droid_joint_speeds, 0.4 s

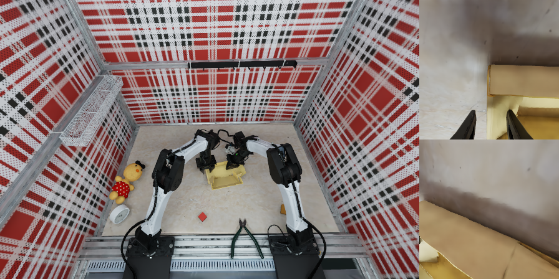R joints 22 133 97 -49 -32 7, 387 -55 15, -13 52 -84, 23 -81 -54, 0. L joints -33 133 111 -74 6 -45, 348 66 46, -15 -2 -99, 23 -97 -1, 36. Camera -123 35 884, 64 1 -77, 0 -100 -2

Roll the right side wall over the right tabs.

[0.00, 0.00, 0.00, 0.00, 0.00, 0.00, 1.00, 0.00, 0.02, -0.09, 0.12, 0.00, 0.00, 0.62]
